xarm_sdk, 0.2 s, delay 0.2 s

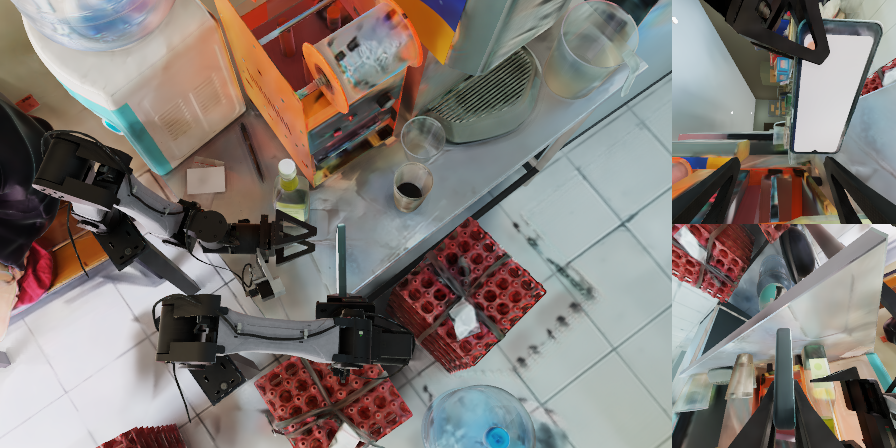R 274 -276 129, 31 46 -83, -78 62 5, 16. L 290 -155 159, 78 -62 -7, -9 -1 -100, 91. Camera 151 -415 1358, 16 21 -97, 79 -61 0
right.set_servo_cartesian([274.4, -276.0, 129.2, 176.2, 33.5, -130.4])
right.set_gripper_position(146)
left.set_servo_cartesian([290.0, -155.4, 158.8, -93.8, -3.9, -128.4])
left.set_gripper_position(843)

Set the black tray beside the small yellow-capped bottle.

right.set_servo_cartesian([234.9, -259.5, 112.7, 168.7, 27.2, -120.5])
right.set_gripper_position(0)
left.set_servo_cartesian([271.3, -122.7, 198.0, -96.6, -12.8, -123.1])
left.set_gripper_position(850)
